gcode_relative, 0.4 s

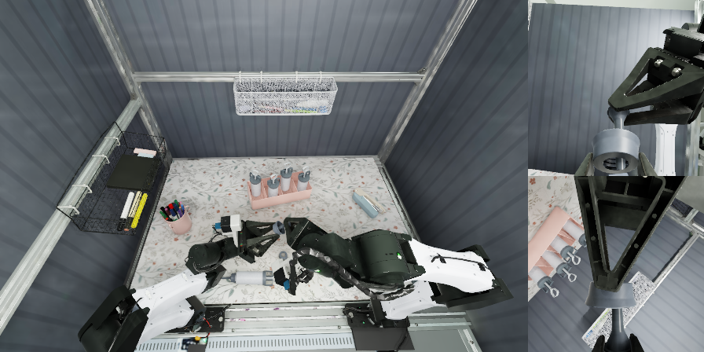R 140 5 400, 77 45 -46, 6 67 74, 19. L 142 46 359, 10 -87 49, -99 -6 9, 31. Camera -127 74 900, 64 -1 -77, -2 -100 0

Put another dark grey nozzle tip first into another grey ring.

T1 G91 G1 X-0.9 Y7.4 Z-4.9 A0.0 B0.0 C0.0 S5.3
T2 G91 G1 X0.0 Y0.0 Z0.0 A0.0 B0.0 C0.0 S19.8
